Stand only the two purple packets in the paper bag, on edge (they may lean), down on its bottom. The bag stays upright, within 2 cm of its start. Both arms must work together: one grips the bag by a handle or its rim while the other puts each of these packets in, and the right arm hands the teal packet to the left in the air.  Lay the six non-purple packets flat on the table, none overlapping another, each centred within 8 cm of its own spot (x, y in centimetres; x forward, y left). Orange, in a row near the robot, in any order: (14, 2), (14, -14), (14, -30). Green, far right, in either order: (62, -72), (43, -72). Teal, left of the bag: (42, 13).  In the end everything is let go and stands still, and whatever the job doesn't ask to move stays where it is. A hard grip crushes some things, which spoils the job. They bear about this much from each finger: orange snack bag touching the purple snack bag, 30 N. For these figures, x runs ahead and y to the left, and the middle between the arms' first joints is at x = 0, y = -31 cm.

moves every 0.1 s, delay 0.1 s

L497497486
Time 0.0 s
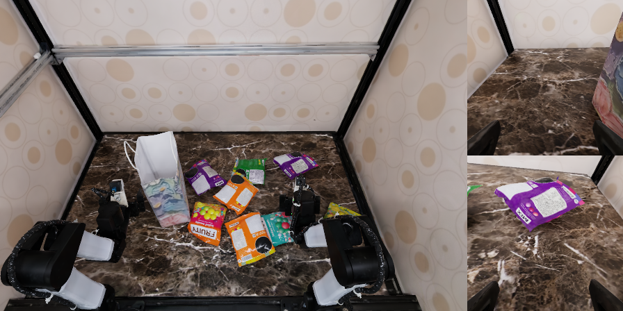C549 R562709381518548586598485488094 L402699377480527594598509518094

L493494471499500500500
L490490460498500500500
L495487459495501500500
L503494458489503501500
L509507456481505502500
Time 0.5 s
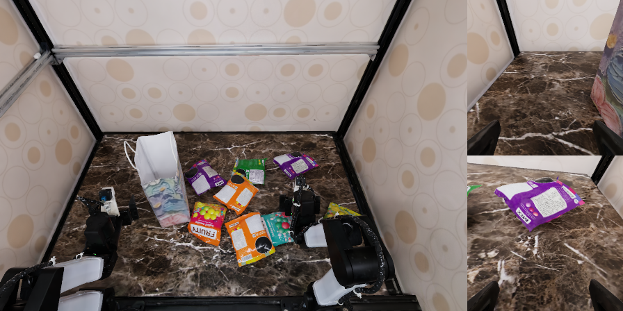C549 R562709381518548586598485488094 L400691366480523595598507519094

L515522453474506505500
L521532453468506507500
L520527459471506508500
L519521461472504511500
L518515461475503512500
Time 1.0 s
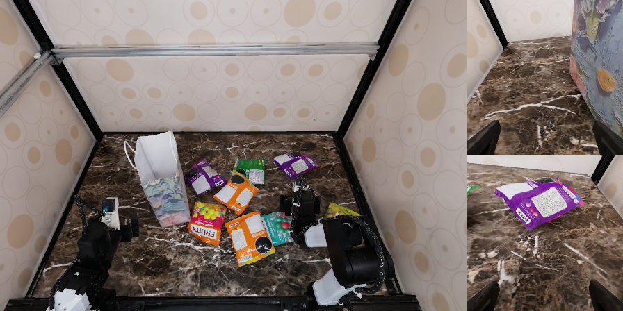C549 R562709381518548586598485488094 L409691351490539592599513505094

L514509468480501511500
L513503473484499511500
L515501477484498511500
L516498482486498510500
L519495487488497510500
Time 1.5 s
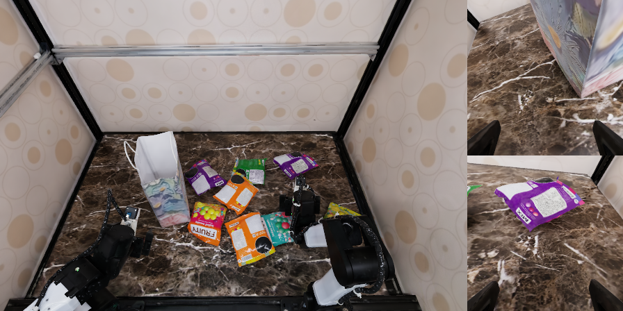C549 R562709381518548586598485488094 L423695340496561579596524486094

L520494491489495509500
L525493493490496509500
L529492496490496507500
L529492498490495506500
L532491500490496506500
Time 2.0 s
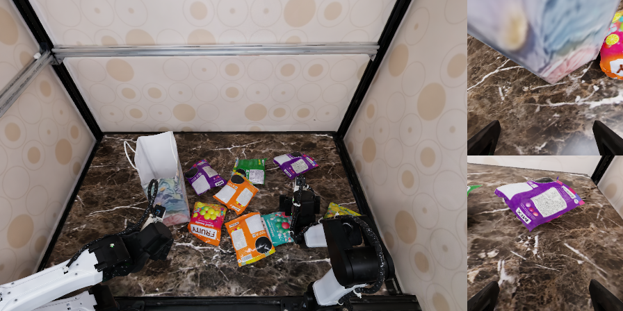C549 R562709381518548586598485488094 L437696336491575565592531476094

L534492501489496505500
L536495499487497505500
L536497498485497505500
L535497499484497505500
L534498500483497505500
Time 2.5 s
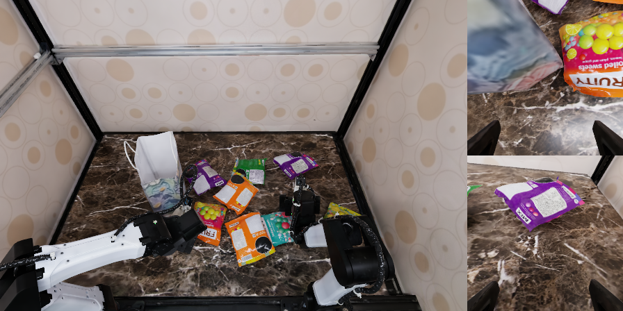C549 R562709381518548586598485488094 L456694339487584553591531473094

L533498500482497505500
L531499503480497505500
L528500506479496504500
L520500504481496504500
L510501506481494503500
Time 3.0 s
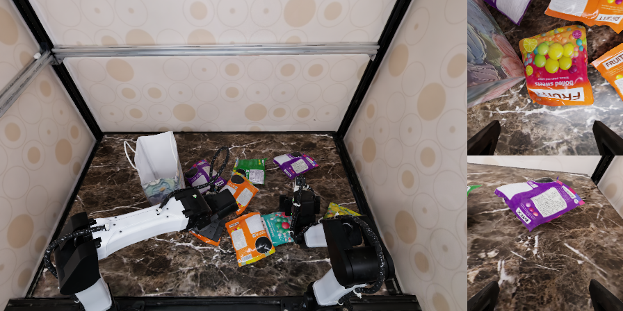C549 R562709381518548586598485488094 L475693344488593536592524469094

L503500506481494503500
L500500506482494502500
L496500503485496503500
L494501499486497503500
L494500499487498503500
